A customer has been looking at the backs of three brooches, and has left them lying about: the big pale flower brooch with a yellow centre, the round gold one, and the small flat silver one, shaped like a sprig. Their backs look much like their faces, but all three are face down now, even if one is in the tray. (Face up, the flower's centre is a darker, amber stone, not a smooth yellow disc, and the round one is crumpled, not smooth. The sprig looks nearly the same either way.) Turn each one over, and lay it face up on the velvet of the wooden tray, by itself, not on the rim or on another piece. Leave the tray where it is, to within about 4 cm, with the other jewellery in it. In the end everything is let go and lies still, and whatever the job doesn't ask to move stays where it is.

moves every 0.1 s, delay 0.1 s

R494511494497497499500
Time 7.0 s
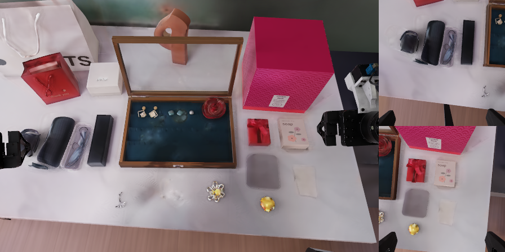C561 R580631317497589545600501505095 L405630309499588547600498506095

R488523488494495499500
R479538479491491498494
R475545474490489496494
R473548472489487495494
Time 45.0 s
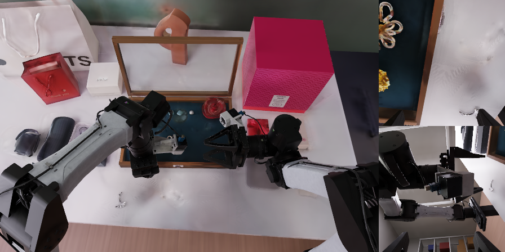C561 R508656316400499492500599489070 L470685315502600494519494402075

L462490462506513498500
L465493465506512498500
L468496469506511498500
L477505478505510499500
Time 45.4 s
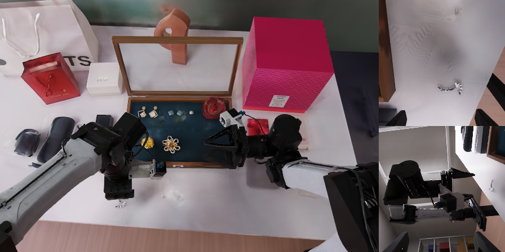C561 R508656316400499492500599489070 L457684300500600495509495401072

L484511486505508499500
L493514496504507498500
L497513501505505498500
L501505505505504497500
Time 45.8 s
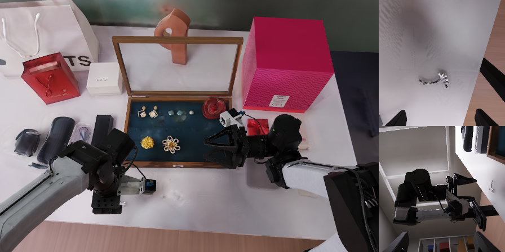C561 R508656316400499492500599489070 L451689293499600495502495400072

L502501505505503497500
L502497504504502498500
L500497502503501498500
L500497501503501498500
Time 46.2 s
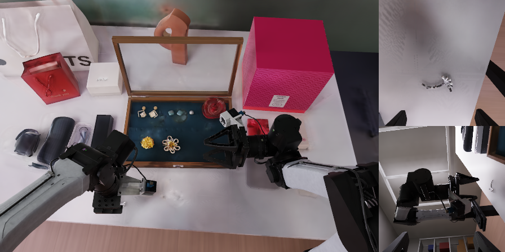C561 R508656316400499492500599489070 L452690295500600497500497400072

L500497501502501498500
L500497500
L500497501
hold
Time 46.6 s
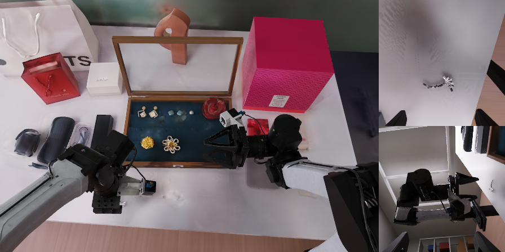C561 R508656316400499492500599489070 L452690295500600499499499400072

hold
hold
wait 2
L500512501
L499522502500501500500
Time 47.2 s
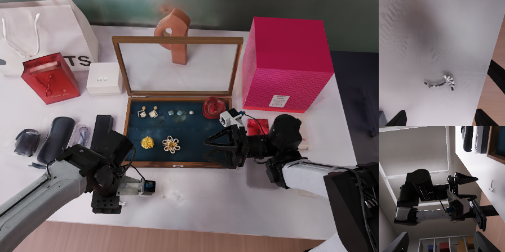C561 R508656316400499492500599489070 L451690295501600499499499400072

L499525502
L501525504
L502523505
L502521505
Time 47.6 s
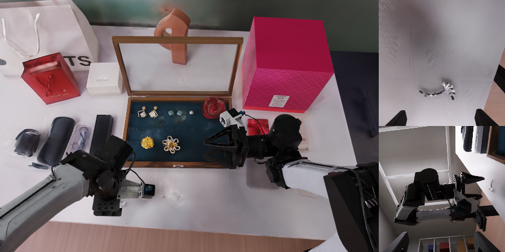C561 R508656316400499492500599489070 L451696295501600499499499400072

L501516504
L501514503
L501513502
L501514501
